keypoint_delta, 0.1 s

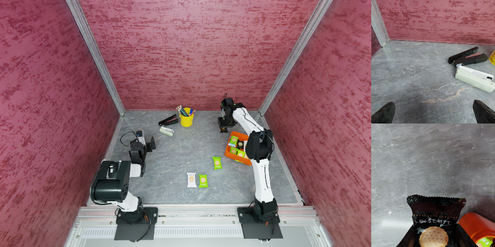R 268 804 647, -2 97 25, 100 0 9, 41. L -244 778 526, -6 28 96, 100 -5 7, 92. Camera 893, 1 77 64, 100 -1 0

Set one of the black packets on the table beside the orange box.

R495542506501501494492502498 L500500500504500500495500500
